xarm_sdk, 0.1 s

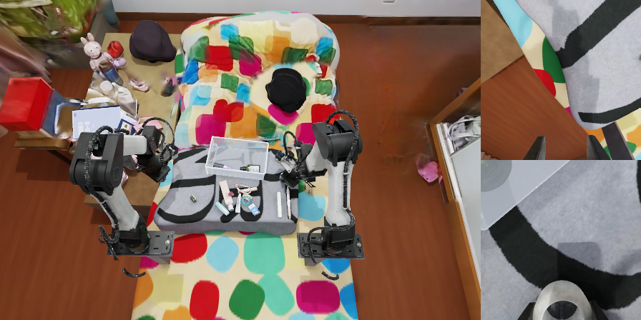R 314 -204 22, 26 35 -90, 71 -70 -7, 39. L 259 298 134, -1 0 -100, -57 -82 0, 31. Camera -188 -24 1132, 47 1 -88, 1 -100 -1
right.set_servo_cartesian([314.0, -204.5, 22.5, -175.4, -25.6, 43.2])
right.set_gripper_position(350)
left.set_servo_cartesian([259.0, 298.4, 133.7, 180.0, 0.4, -35.0])
left.set_gripper_position(283)

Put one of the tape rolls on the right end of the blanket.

right.set_servo_cartesian([333.6, -203.8, 26.4, -179.1, -27.9, 44.4])
right.set_gripper_position(0)
left.set_servo_cartesian([259.0, 298.4, 133.7, 180.0, 0.4, -35.1])
left.set_gripper_position(274)
